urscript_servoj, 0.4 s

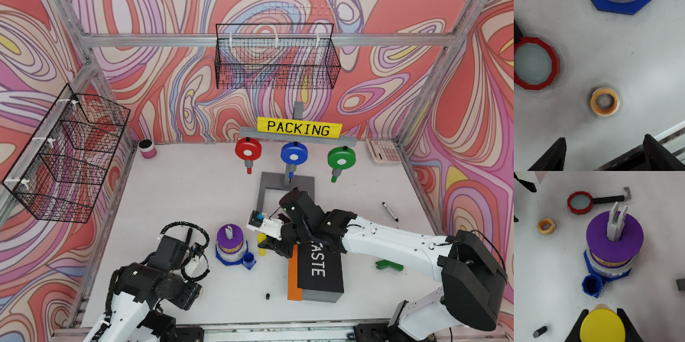R joints 50 89 58 -18 -19 -21, 223 43 142, 15 68 -71, 98 -21 0, 24. L joints -20 40 29 -64 3 11, 121 253 78, 23 -13 -97, -51 -86 0, 67. Camera -114 67 872, 63 -1 -78, -2 -100 0
servoj([0.8659, 1.5501, 1.0099, -0.3159, -0.3317, -0.3678]) # right
rq_move(190) # right
servoj([-0.3478, 0.6905, 0.5043, -1.1231, 0.0456, 0.1855]) # left
rq_move(79) # left

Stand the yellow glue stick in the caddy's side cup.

servoj([0.8717, 1.5471, 1.0191, -0.3259, -0.3618, -0.3852]) # right
rq_move(255) # right
servoj([-0.3425, 0.6905, 0.5043, -1.1293, 0.0456, 0.1853]) # left
